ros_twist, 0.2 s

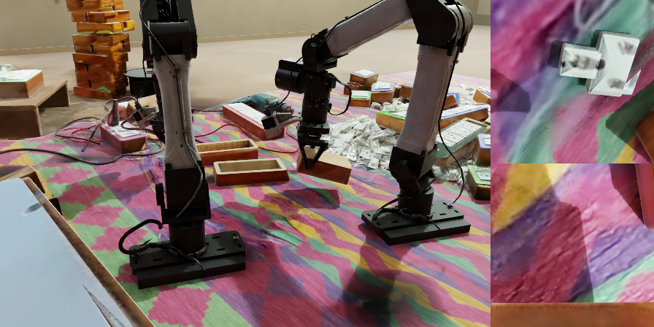R 207 -87 83, 0 8 -100, 93 -36 -3, 81. L 397 189 71, 3 -11 -99, 70 -70 10, 40. Camera -664 317 462, 89 -26 -38, -28 -96 0

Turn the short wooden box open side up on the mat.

right_twist: {linear: {x: 0.046, y: 0.111, z: 0.134}, angular: {x: 0.98, y: -0.25, z: 0.13}}
right_gripper: {position: 0.067}
left_twist: {linear: {x: -0.186, y: -0.073, z: 0.087}, angular: {x: -0.95, y: 0.52, z: 0.64}}
left_gripper: {position: 0.040}
